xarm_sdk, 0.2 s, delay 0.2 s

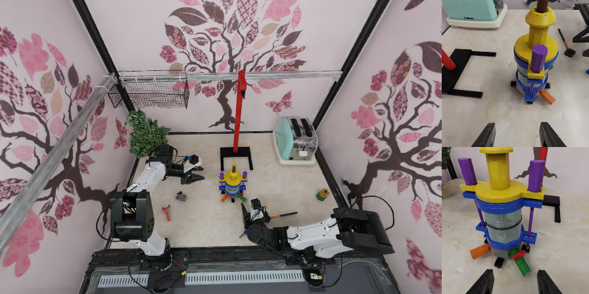R 187 -59 119, 93 25 -25, 26 -97 -1, 42. L 318 150 179, 13 -87 -48, -99 -12 -5, 42. Camera -127 63 894, 65 -1 -76, -3 -100 -1
right.set_servo_cartesian([186.7, -58.9, 119.1, -177.4, -75.3, 12.4])
right.set_gripper_position(402)
left.set_servo_cartesian([317.8, 149.8, 179.0, -173.7, -61.2, -88.8])
left.set_gripper_position(402)

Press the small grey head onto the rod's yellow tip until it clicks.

right.set_servo_cartesian([186.6, -58.9, 119.1, -177.3, -75.2, 12.3])
right.set_gripper_position(414)
left.set_servo_cartesian([292.4, 261.7, 128.8, -175.3, -47.3, -83.6])
left.set_gripper_position(413)
